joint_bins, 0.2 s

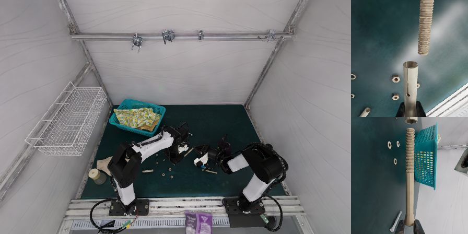R joints 23 99 20 60 -35 -95, 299 -65 83, 48 83 -27, 23 18 96, 10. L joints -45 102 77 -68 9 3, 206 61 91, -14 -8 -99, -72 -68 16, 11. Camera -126 68 882, 65 -2 -76, -2 -100 1

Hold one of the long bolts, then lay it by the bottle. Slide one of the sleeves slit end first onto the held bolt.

128 128 128 128 128 128 0 128 128 128 128 128 128 0
